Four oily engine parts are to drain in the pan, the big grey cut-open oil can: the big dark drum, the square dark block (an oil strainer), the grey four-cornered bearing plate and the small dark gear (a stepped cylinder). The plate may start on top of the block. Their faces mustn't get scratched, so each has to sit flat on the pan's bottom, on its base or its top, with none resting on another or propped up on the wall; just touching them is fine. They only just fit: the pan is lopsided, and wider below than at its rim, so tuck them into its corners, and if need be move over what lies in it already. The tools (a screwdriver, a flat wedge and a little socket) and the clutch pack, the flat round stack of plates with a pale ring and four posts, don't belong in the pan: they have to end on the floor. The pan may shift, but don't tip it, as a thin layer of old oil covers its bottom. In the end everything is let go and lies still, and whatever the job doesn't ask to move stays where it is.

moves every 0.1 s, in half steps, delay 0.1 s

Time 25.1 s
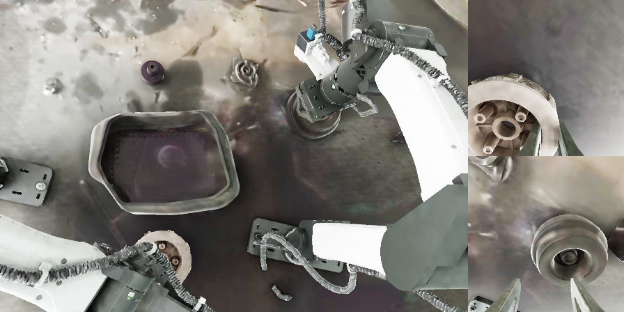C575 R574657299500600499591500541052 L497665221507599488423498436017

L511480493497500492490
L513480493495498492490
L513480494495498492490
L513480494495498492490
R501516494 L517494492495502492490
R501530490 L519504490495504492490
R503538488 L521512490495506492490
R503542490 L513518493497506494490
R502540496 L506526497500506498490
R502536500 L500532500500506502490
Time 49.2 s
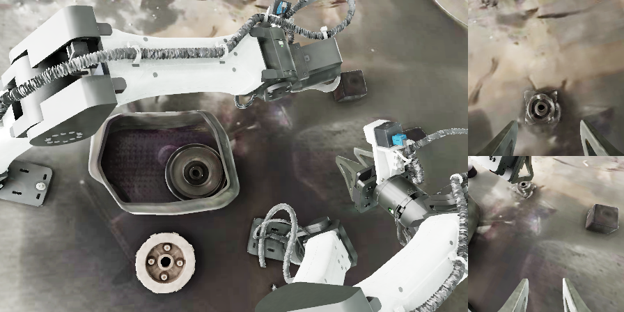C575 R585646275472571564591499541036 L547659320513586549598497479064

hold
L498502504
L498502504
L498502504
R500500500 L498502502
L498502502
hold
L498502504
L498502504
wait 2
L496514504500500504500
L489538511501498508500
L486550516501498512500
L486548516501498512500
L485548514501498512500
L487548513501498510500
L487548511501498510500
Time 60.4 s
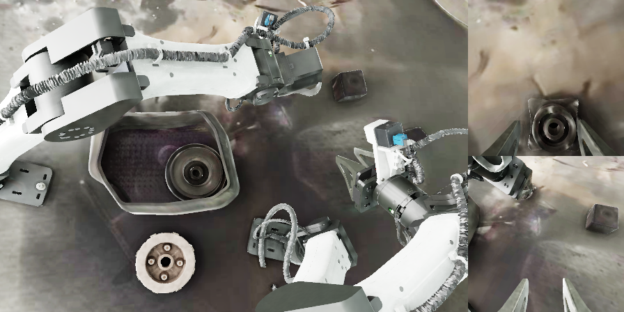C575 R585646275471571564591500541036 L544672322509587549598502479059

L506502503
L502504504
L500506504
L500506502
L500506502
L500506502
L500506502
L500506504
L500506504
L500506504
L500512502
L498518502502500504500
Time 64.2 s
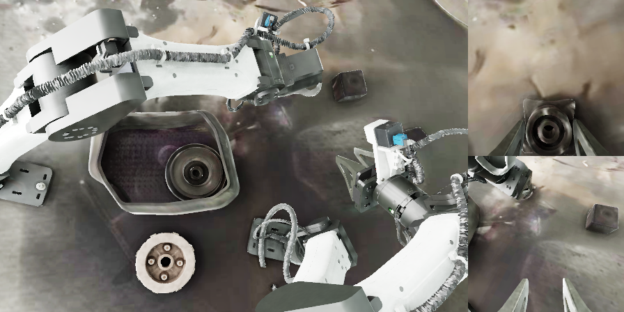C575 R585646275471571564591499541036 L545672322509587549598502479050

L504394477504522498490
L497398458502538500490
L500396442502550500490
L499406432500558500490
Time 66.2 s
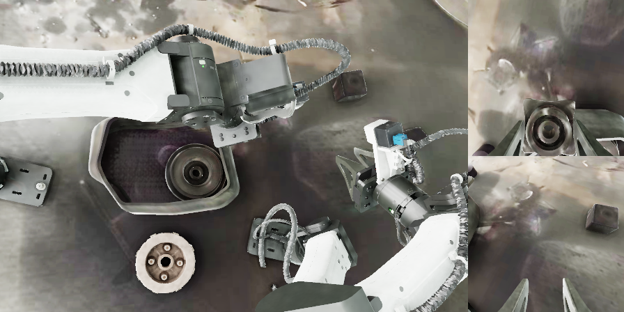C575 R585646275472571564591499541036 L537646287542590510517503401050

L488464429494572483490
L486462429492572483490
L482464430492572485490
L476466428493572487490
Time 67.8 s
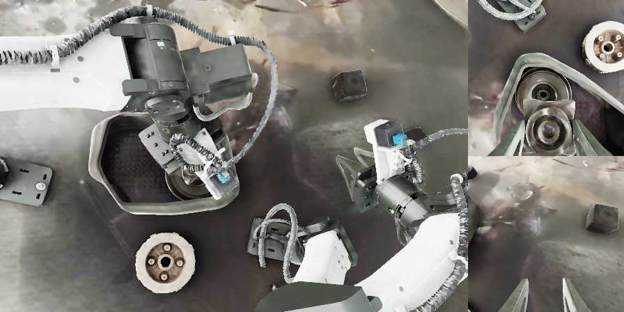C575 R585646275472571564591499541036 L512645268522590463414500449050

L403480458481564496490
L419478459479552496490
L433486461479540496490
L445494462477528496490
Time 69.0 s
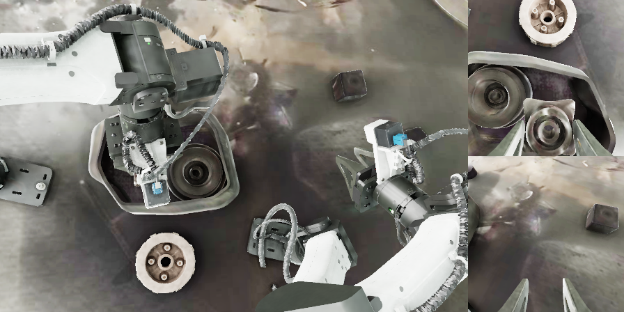C575 R585646275472571564591499541036 L499651266507590457403496477050

L491484473481502492490
L493480473481502492490
L493478473481502492490
L493478473481502492490
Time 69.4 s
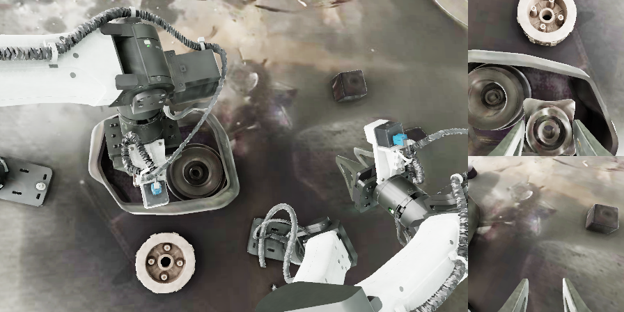C575 R585646275472571564591499541036 L499652266507590457403497477050

L491478473481502492490
L491478473481502492490
L491478473481502494490
L491478471481502494490
L491478471481502494490
L491478473481502494490
L491478473481502494490
L491478471481502494490
L491498471481504494490
L489514471481504494490
L489516471481504494490
L493516473481504494490
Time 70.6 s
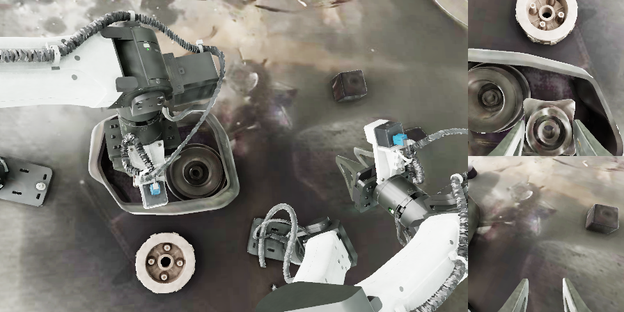C575 R585646275472571564591499541036 L498655266507590457403496477050

L497512474481504492490
L497514474481506494490
L493514473481506496490
L495512472479504496490
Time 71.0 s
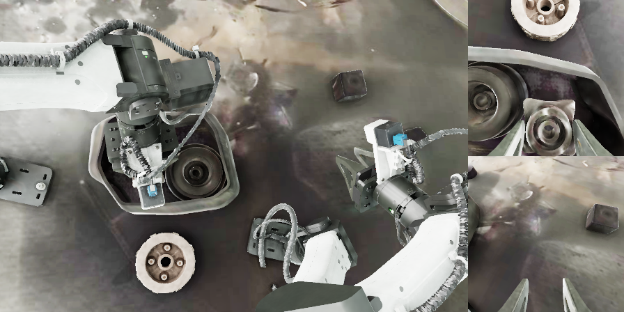C575 R585646275472571564591499541036 L498659266508590457402498478050

L493510473479504496490
L493510473479504496490
L493510473479504496490
L491506473480504498490
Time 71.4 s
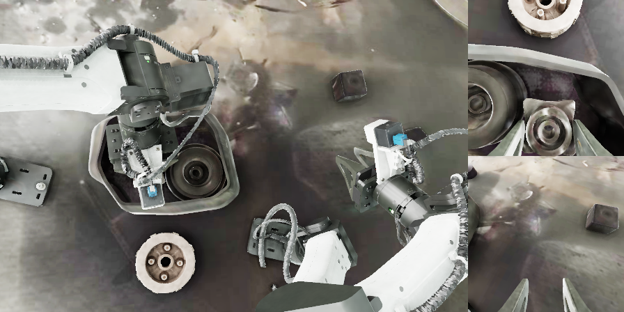C575 R585646275472571564591499541036 L498661266508590457402499479050

L491500473480504498490
L491494473480502498490
L491492473480502498490
L489492471480502498490
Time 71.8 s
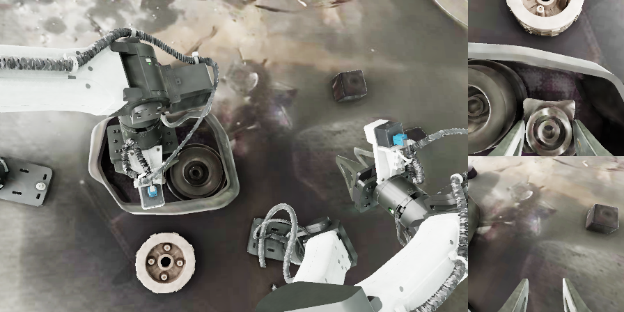C575 R585646275472571564591499541036 L499662266508590457402499480050

L489492471480502498490
L489492471480502500490
L489490471480502500490
L489490471480502498490
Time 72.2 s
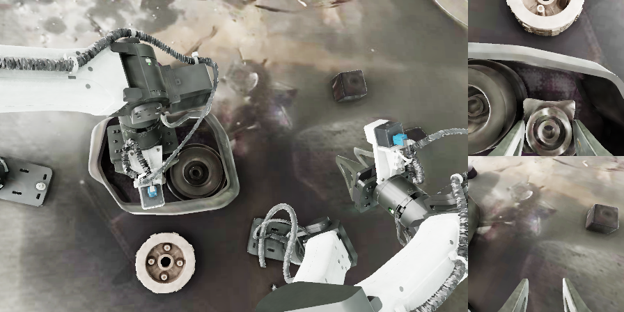C575 R585646275472571564591499541036 L499662266509590457402500480050

L489490471480502498490
L489490471480502500490
L489490471480502500490
L489490471480502500490
L489490471480502500490
L489490471480502500490
L489490473480502500490
L489492477482502500490
L490492483486500502490
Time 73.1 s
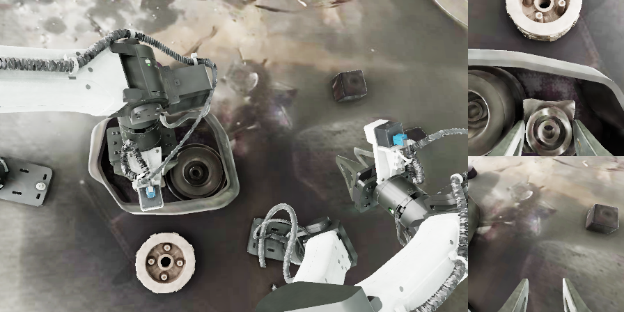C575 R585646275472571564591499541036 L498662264509588453402500481050

L490494485488500501490
L490494485490500503490
L491494487490500503490
L491492487490500503490
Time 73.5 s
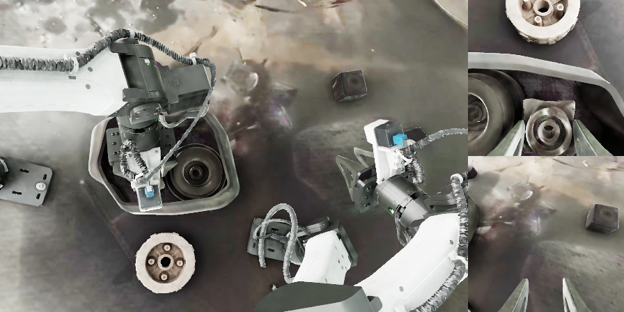C575 R585646275472571564591499541036 L498662264509588453402500481050

L491492487490500503490
L491494487492500503490
L491494487492500503490
L491494489492498503490
L491494489492500503490
L493492489492500503490
L493492489492498503490
L493492489492498503490
L488504485492498503490
L486516481492496503490
L488514481492496501490
L498514486494496497490
L505514489494496497490
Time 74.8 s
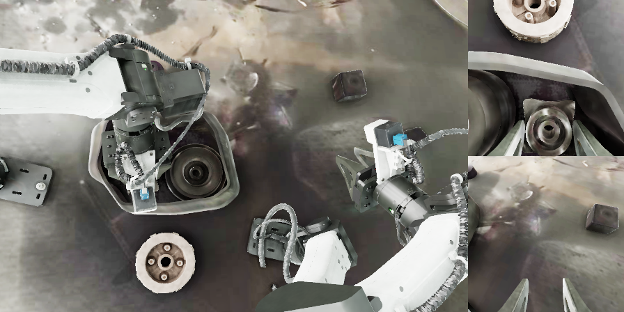C575 R585646275472571564591499541036 L496666263508587452402498481050

L505516489494496497490
L503516490494496499490
L501518490494496501490
L503518490494496501490
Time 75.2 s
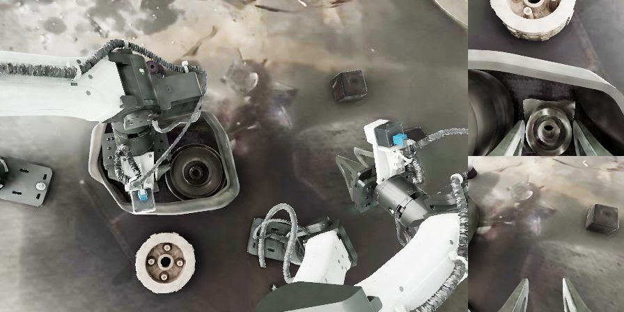C575 R585646275472571564591499541036 L495668263508587452402499481050

L505520491494496501490
L505522491494496501490
L505520491494498501490
L503520490494498501490
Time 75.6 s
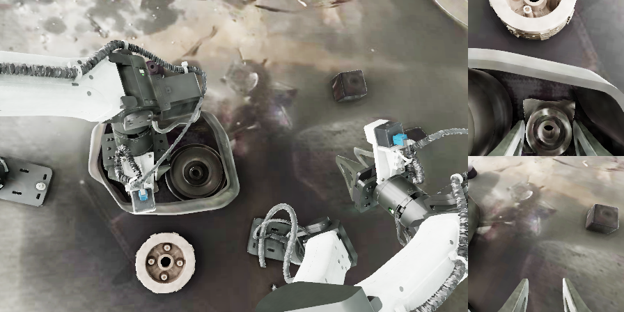C575 R585646275472571564591499541036 L495668263507587451402497481050

L503520490494498501490
L503520492494498501490
L501520492494498501490
L501520492494498501490
L501520490494498501490
L501520490494498501490
L501520490494498501490
L501520490494498501490
L501520490494498501490
L501520490494498501490
L501520490494498501490
L501520490494498501490
L501520490494498501490
L505506491492508501490
L509492493490518503490
L511494495490520501490
L516496496492520497490
L503502494494514497490
L499506492494508497490
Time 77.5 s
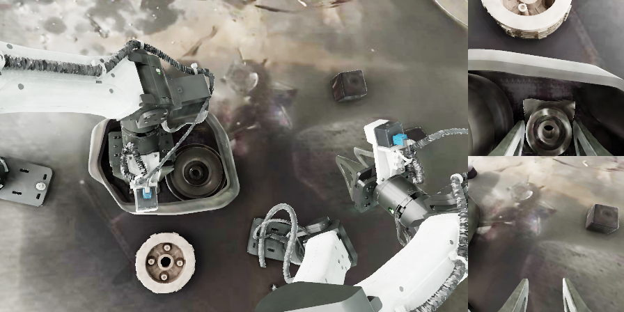C575 R585646275472571564591499541036 L497670263503586449401496489050

L495510492496504498490
L495512492
L495516492
L497518494
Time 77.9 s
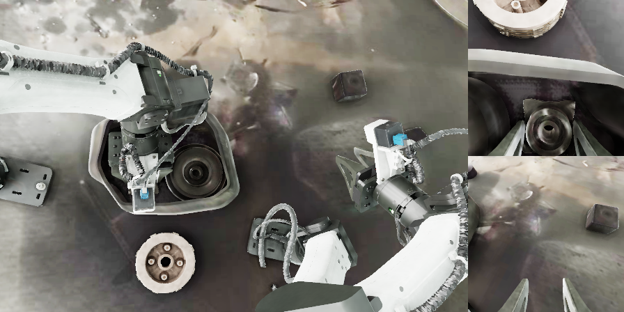C575 R585646275472571564591499541036 L496672263502586449401496490050

L499516494
L502510496
L504506498498498498490
L504506498
L504506498
L504506498
L504506498
L504506498
L504506498
L504506498
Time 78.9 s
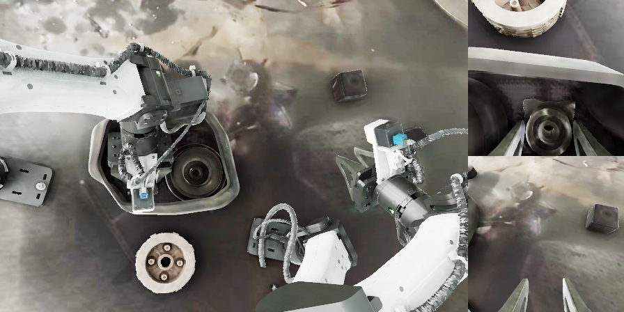C575 R585646275472571564591499541036 L496672263503585448401497489050

L504506498
L504506498
L504506498
L504506498
L504506498
L504506498
L512504501
L520502502
L512510501500498502490
L502516498498500502490
L504512500500500500514
L506508501500500500507
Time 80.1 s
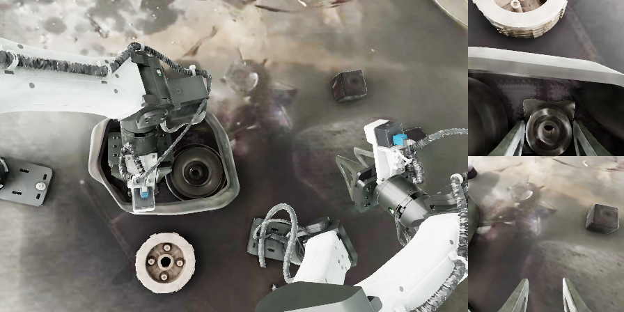C575 R585646275472571564591499541036 L496672263503585448401496489055

L506508501502500500506
L504502502
L506478503502500500500
L511454505504500498500
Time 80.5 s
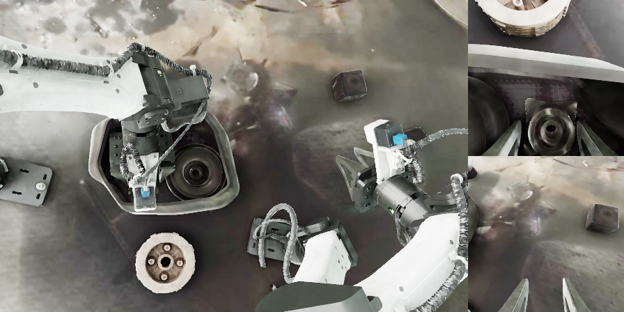C575 R585646275472571564591499541036 L497672263503585447401497489057

L508430503
L504410502
L500420502
L496442500
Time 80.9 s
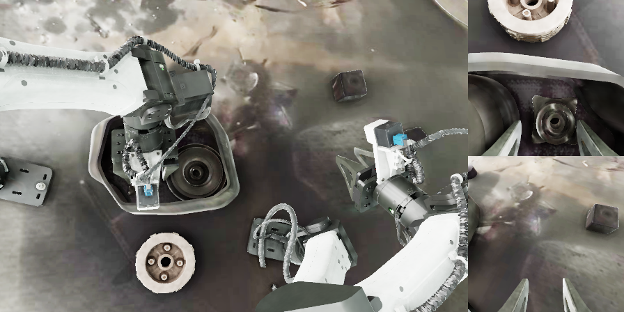C575 R585646275472571564591499541036 L499665264506585448401500489057

L490462497
L487472495
L490472497
R496472500498502498500 L492444497
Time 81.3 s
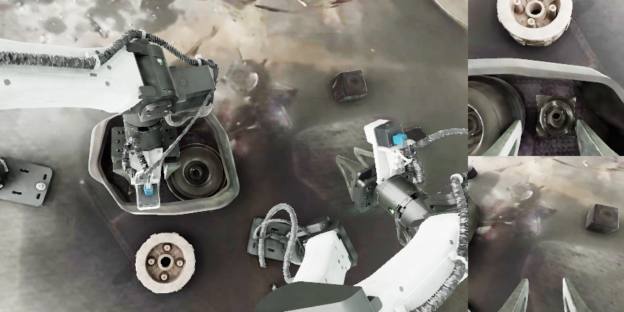C575 R585646275472571564591499541036 L499664264505585448401500489057

R492444503 L492416497
R468438516494508501500 L481394488496492500500
R440450523492512503500 L463388476494482501500
R422470525489518505500 L446392464488474503500
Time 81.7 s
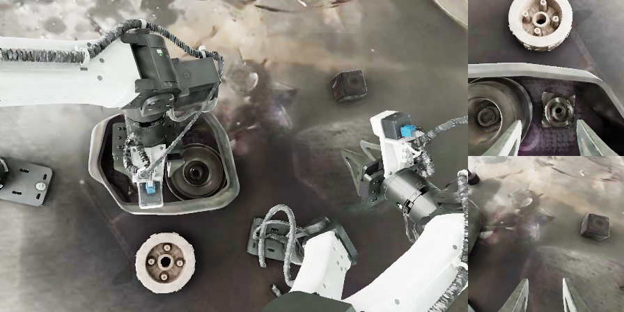C575 R579638278470571563589498545036 L499655264509586449401503487057

R437488533489528505500 L430418447485470506500
R454504543488538503500 L416448435481468508500
R464518554490544503500 L406472428479468510500
R491516549496546500500 L431478443483474508500
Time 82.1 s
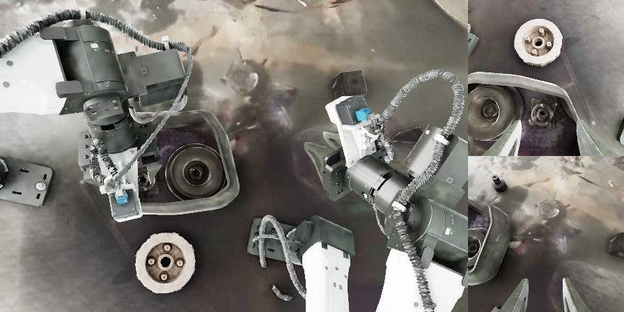C575 R560638280467577555587503548036 L487646255518582446404503472057

R492508559502550498500 L442478446484474504500
R485504566506548495500 L444484446484470502500
R460506571508538495500 L433488437482468500500
R479506565508538497500 L453484453486474498500
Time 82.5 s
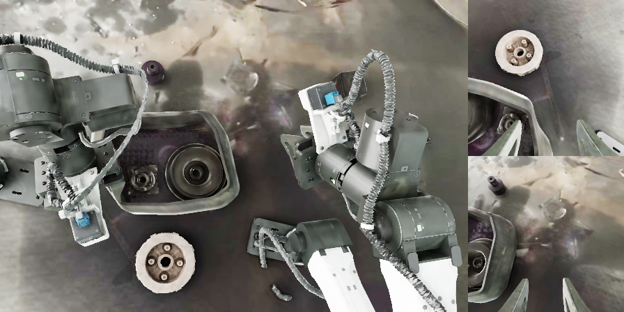C575 R552641284473580553591504541036 L476646247525579444408501461057

R479502569512540497500 L463482458486472498500
R468498572514538498500 L461486456486472500500
R444500573514532498500 L450492451484470500500
R461492567516530500500 L466488468490474497500
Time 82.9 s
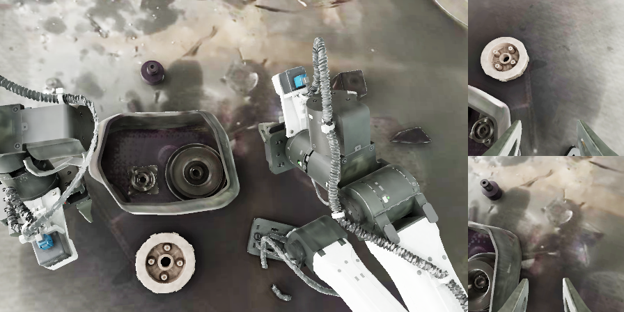C575 R545647288481585550594502533036 L467645239531575441411500454057

R458478573521532504505 L480490480492472499500
R448466578523530506505 L486496483494470503500
R427468583523528506500 L480498480496470498500
R443470571521524506500 L491494491498472496500
